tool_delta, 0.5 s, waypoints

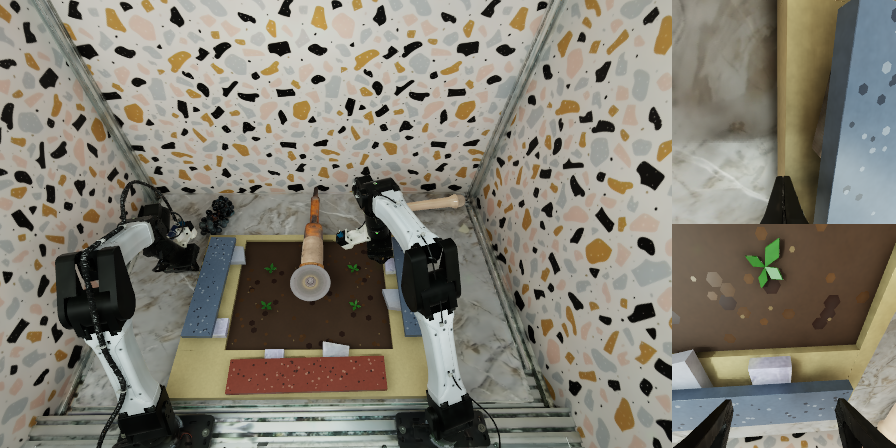R 132 792 560, 18 98 6, 1 -6 100, 73. L -406 851 534, 24 95 19, 97 -25 2, 0. Camera 897, 1 77 64, 100 -1 0

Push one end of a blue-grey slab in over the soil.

R489488512509494497501
